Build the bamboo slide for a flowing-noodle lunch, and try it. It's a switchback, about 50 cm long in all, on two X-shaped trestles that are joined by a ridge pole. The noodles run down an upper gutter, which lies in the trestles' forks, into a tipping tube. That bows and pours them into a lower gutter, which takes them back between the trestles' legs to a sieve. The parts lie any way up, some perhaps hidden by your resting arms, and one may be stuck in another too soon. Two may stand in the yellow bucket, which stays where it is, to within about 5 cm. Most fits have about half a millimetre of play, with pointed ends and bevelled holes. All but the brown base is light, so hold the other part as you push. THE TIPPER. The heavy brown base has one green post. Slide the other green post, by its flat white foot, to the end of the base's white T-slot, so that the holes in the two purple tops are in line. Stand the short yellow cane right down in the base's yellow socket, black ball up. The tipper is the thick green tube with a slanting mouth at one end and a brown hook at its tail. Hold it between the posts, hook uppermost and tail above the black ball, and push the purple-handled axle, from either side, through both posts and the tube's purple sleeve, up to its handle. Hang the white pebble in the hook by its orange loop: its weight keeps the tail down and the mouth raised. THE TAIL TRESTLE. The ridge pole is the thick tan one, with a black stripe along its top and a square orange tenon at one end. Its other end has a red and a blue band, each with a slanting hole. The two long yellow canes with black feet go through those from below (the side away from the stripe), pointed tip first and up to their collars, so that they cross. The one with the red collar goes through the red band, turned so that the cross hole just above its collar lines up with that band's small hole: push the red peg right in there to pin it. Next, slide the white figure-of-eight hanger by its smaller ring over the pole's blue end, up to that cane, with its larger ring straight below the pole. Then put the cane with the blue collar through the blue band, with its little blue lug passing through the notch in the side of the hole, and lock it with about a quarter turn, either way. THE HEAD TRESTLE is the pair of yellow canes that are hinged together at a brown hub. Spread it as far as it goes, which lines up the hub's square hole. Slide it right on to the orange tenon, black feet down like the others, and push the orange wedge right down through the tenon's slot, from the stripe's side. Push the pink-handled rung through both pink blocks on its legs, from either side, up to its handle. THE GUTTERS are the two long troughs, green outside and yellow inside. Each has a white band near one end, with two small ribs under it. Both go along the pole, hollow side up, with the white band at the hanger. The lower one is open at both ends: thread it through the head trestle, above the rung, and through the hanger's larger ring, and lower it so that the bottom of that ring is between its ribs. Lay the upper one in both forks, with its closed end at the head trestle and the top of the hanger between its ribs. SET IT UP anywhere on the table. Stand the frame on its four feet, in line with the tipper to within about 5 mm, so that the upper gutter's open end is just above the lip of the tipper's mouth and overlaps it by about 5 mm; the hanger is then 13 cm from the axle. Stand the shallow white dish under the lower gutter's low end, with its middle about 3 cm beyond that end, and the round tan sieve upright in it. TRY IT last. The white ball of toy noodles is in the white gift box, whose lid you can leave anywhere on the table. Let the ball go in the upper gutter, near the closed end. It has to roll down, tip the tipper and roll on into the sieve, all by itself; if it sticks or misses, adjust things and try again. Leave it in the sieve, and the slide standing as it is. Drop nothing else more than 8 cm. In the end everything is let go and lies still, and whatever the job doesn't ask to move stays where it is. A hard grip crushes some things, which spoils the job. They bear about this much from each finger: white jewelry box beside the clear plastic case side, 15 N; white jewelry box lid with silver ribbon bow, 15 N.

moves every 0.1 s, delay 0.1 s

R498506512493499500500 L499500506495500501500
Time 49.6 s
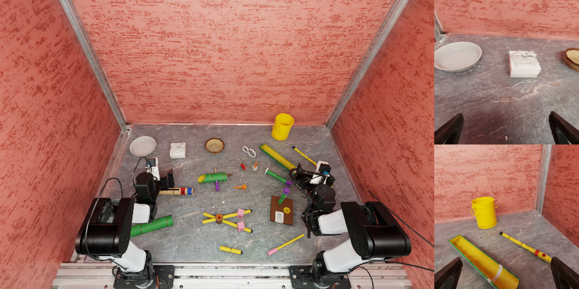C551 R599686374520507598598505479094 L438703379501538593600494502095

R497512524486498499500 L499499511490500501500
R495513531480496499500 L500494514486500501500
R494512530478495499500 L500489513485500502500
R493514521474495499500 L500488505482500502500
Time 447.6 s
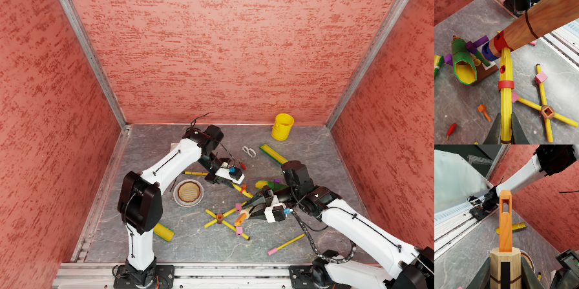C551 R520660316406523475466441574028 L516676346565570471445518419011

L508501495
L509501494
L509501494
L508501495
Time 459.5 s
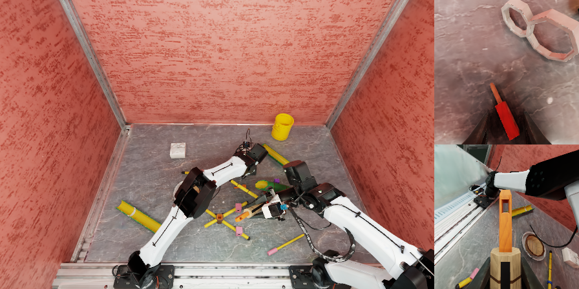C551 R524665318408535483467454583028 L531721394500584553600503495037

L501500504
L500500504499501499478
L500500504499501499478
L500500503499501499487
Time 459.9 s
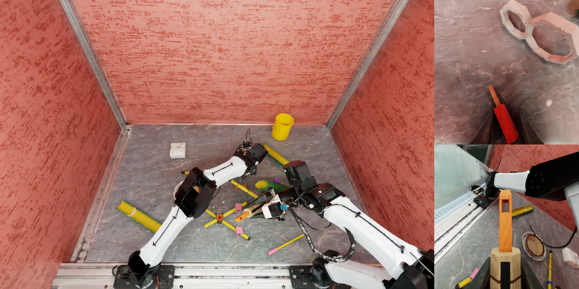C551 R524665318408535483467454583028 L531721395501584554600503494022

hold
hold
hold
L500500499500500500493
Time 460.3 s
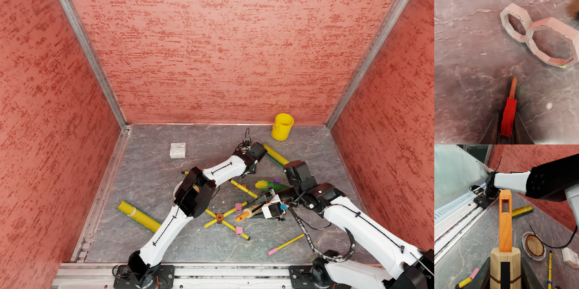C551 R524665318408535483467454583028 L531721396502585553600502494016

L500500499500500500493
hold
hold
hold
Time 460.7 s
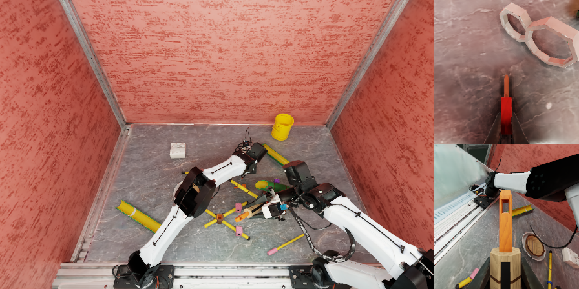C551 R524665318408535483467454583028 L531721395502585553600502494010

hold
L499500499500500500490
L499500499500500500490
L499500500500500500492
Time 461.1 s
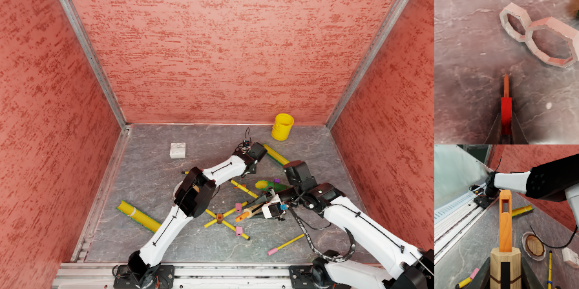C551 R524665318408535483467454583028 L531721395502585553600502494009

L499500500500500500492
L500500499500500500492
hold
hold
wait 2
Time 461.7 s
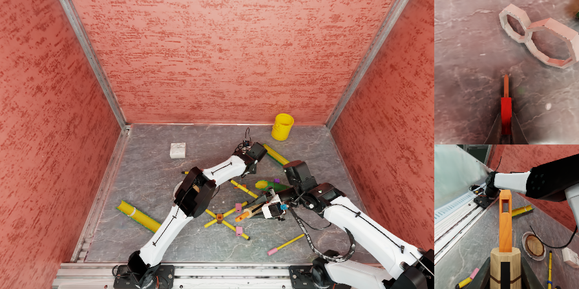C551 R524665318408535483467454583028 L531721396502584554600501494009

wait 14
R493504492504496496490 L498487500
R486509484507493493490 L497473501
R481512478510490490490 L494460507499501497492
R480513479512491489490 L492448515501502494492
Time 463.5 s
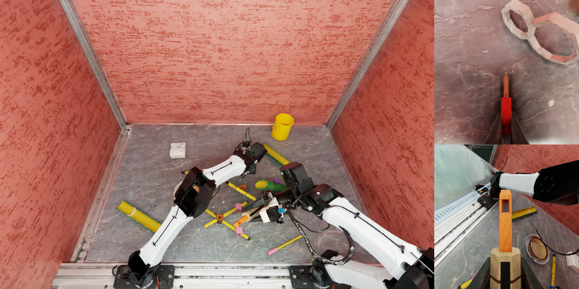C551 R521667314410539478461454579028 L530721394500586551600504493009

R484510488511494490490 L495446520504502491492
R486510491512495491490 L494438527506503489492
R486510490513495490490 L495432529508504487492
R485510486514494491490 L496431530508506486492
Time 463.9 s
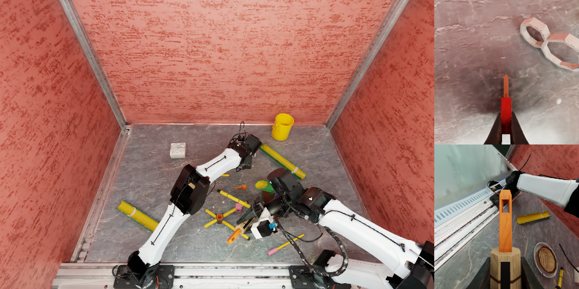C551 R516670307417549473448451570028 L525714397503588547600501493009

R485509485515494491490 L493430529509506485492
R486509486516494492490 L492429528510507485492
R486509487516495492490 L493430526510507486492
R487508489517495493490 L493429524511508486492
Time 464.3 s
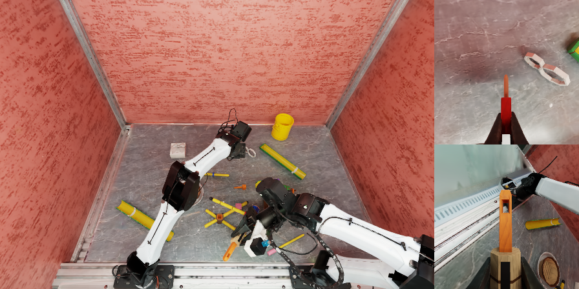C551 R512673298424558470437448557028 L519703404512587548599491490009

R488508490517496493490 L492428523511508486492
R489507493517497493490 L491429520512508487492
R489507497516499493490 L490425517513509487492
R490508502516501492490 L490423512513511488492
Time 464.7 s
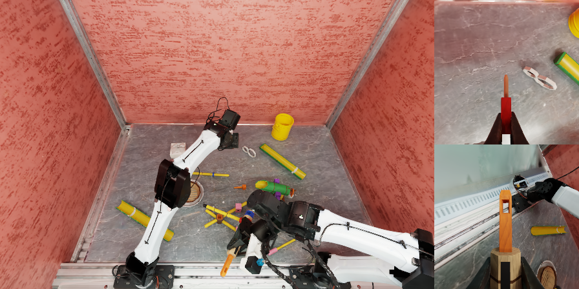C551 R510676292431567472429446544028 L514692409522585548597483485009

R491508505515502492490 L493427509513511489492
R493510512515505491490 L495426500513513490492
R494511518515508490490 L496428492512514490492
R495510519513508491490 L498434489511514492492
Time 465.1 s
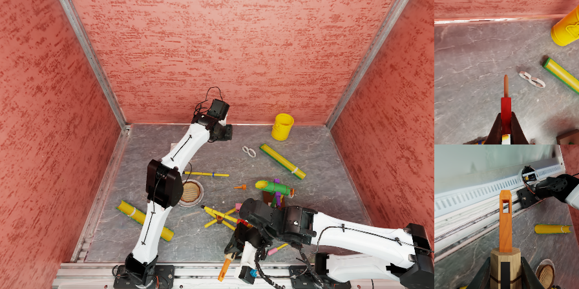C551 R508680291439577482423448537028 L509678409533581549594477475009

R497511522512510490490 L499438482510515492492
R498511525512511489490 L499444476509516494492
R498510526512512489490 L499450474508516494492
R499510527512513489490 L499450471508517494492
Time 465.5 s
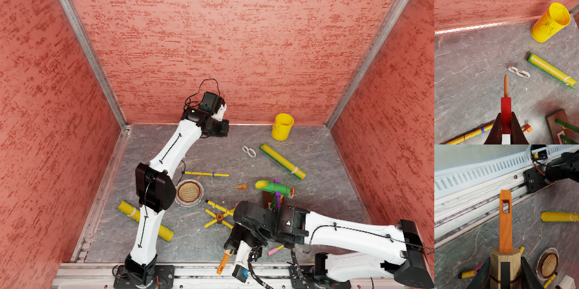C551 R508684297447585494420453538028 L507666402542578546589473463009

R501509528513513489490 L499450469509517494492
R502509528513513489490 L499452468509517494492
R503508529514513488490 L502454464508518494492
R504507529514513488490 L503456462508518494492
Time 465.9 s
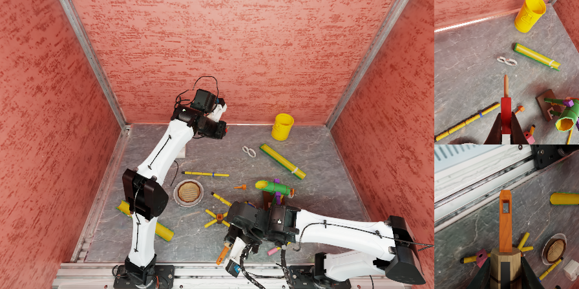C551 R509687302455589505419457541028 L506658392550577540583471452009

R504506528514513488490 L504460463508517494492
R505505528515513488490 L505466460507517495492
R506505529516513488490 L507469457506517496492
R507503527516511489490 L507473461505516496492
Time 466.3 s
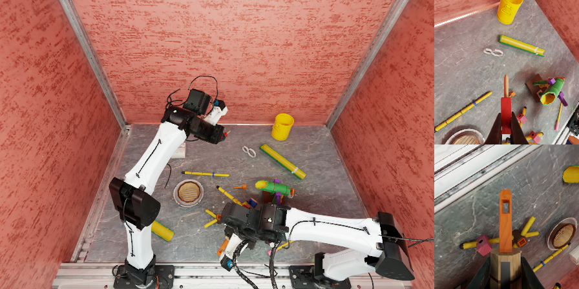C551 R511690309467593519419462545028 L505652380556576533575470441009

R507502527516511489490 L510479459504516497492
R508500528517511488490 L512485458503516497492
R507499527516510489490 L511489460502514498492
R508499526517510489490 L511491459502514498492
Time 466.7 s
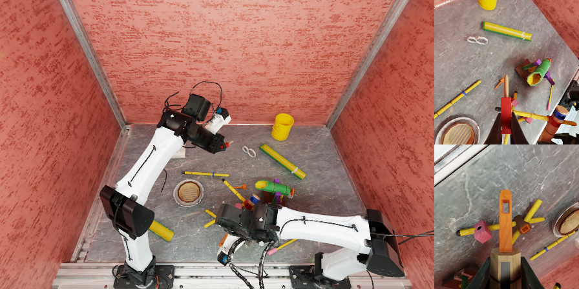C551 R513692315479593531419466547028 L506651367559578522567469433009

R509498526518510488490 L510492460502513499492
R507496523516508490490 L509491467503511498492
R507494523517508490490 L508491467502511498492
R508493524518508489490 L507493466502511499492
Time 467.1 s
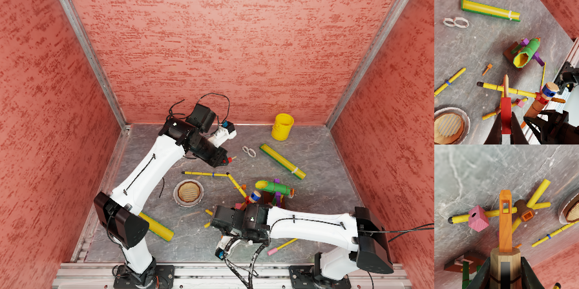C551 R515692321490590543419468549028 L507654354557581512561468428009

R507492523518507489490 L506495465501511499492
R506492522517506490490 L505494467501511499492
R507491520517506491490 L503493471502510498492
R506490520517505491490 L503494473502510498492
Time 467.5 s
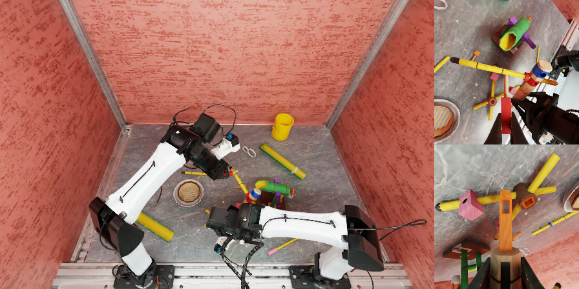C551 R516692325500585552419469549028 L507657343554584503555467424009

R505490519517505491490 L503494473502510498492
R504489519517504490490 L504494474502510498492
R503490515515503492490 L504491483503507496492
R503489514514503493490 L504491485503506496492
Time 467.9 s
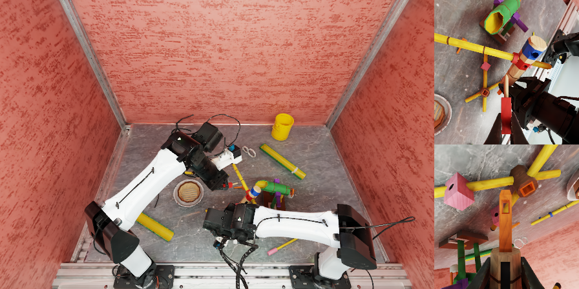C551 R517691329506579561418469549028 L506660334551586496551466421009

R504489513514503493490 L504491487503506496492
R503489513514503493490 L505491486503506496492
R502490511512502494490 L505490491503505496492
R502489512513502493490 L507490494503504495492
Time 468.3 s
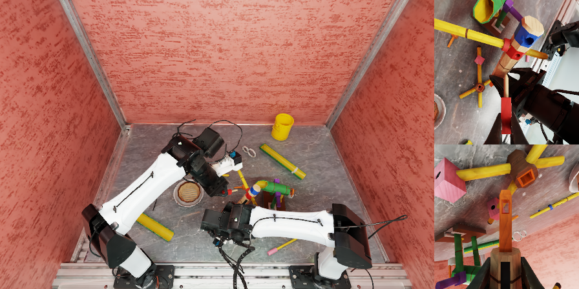C551 R517690331510575565418469548028 L506661329549587492548465419009

R502488513515502492490 L508491496503504495492
R501488514515502492490 L509491495503504495492
R502487513516502491490 L511490497504504495492
R502486514516502491490 L512490499504503495492
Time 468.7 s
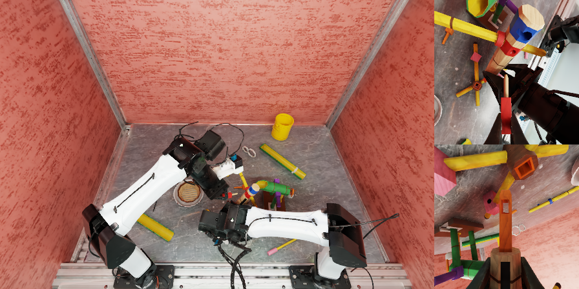C551 R518689334514570570417469547028 L506662327548587490547465419009

R501484514517502491490 L513490501504503495492
R501486512515501493490 L512490503504502494492
R502488509512500494490 L510490504504501494492
R502489506510500495490 L510490505504501494492
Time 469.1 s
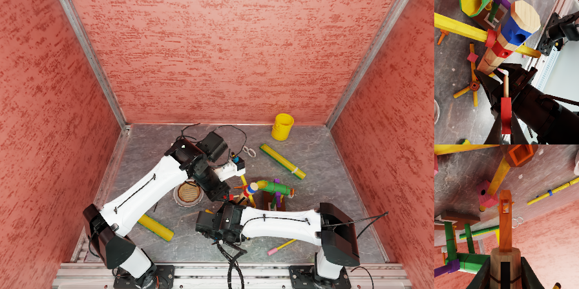C551 R517687336518564575417469546028 L507662326548587489545465418009

R502491505509500495490 L510490505504501494492
R501491505508500495490 L510490505504501494492
R501492504508500495490 L510490505504501494492
R501493504507500496490 L509490504504501495492
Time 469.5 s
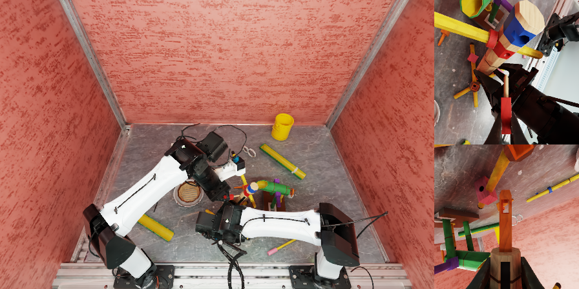C551 R518687336519562576416469545028 L507662326548587490545465418009

R501494504506500497490 L507491503503501496492
R501495503504500498490 L505492502502501497492
R500496502 L503493502
L502495501
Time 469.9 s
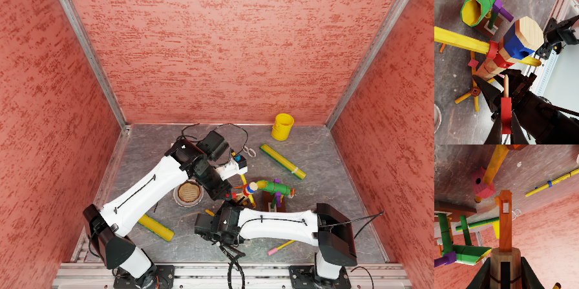C551 R518685337521557580415469544028 L509661327551586491543466417009

hold
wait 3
L501501501
L504501503
L504502502
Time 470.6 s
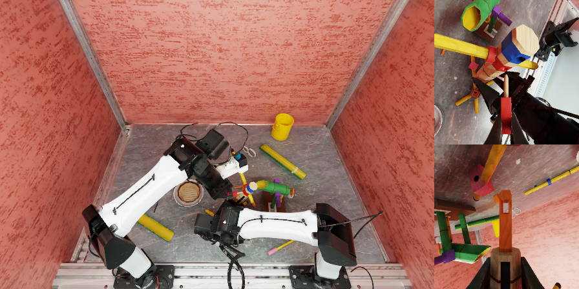C551 R518685337521556580415469543028 L510659327552585492543466416009

L503504502
L501506501
L501506502
L502506502
L504507502
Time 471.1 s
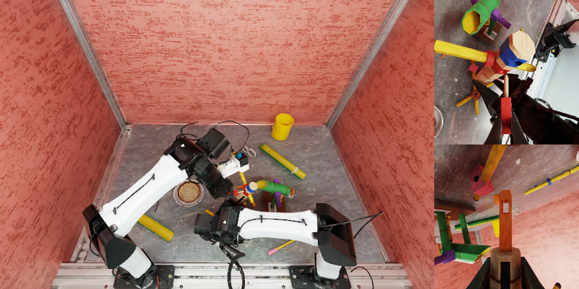C551 R518685337521556580415469543028 L510659328553585492542466416009

L504506502
L504504502
L503503503
L503503503
